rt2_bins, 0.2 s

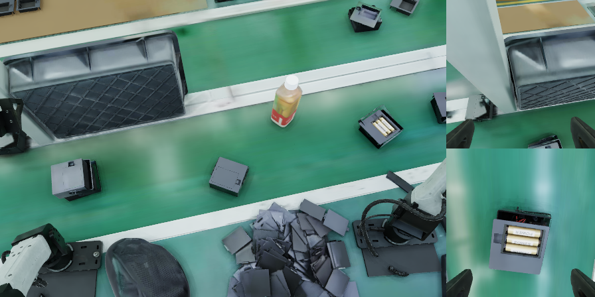R 340 -676 108, 2 -25 -97, -99 -13 1, 94. L 269 463 298, 83 -1 -56, -1 -100 0, 94. Camera -148 7 884, 43 -1 -90, -7 -100 -2

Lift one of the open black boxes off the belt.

0 129 125 119 129 128 120 0 128 128 128 128 128 128 0
